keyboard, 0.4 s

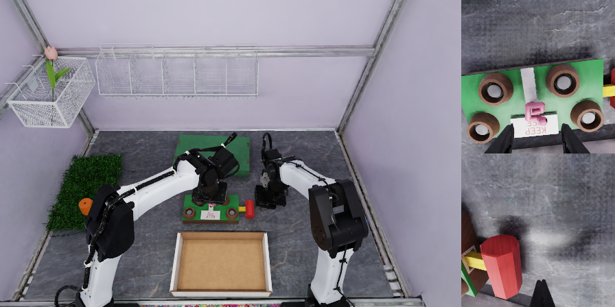R 112 832 455, -25 97 -2, 97 25 -2, 0. L -60 773 457, 3 97 23, 99 0 -14, 44. Camera 864, 0 76 65, 100 0 0

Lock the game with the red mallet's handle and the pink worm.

L> f6 x1
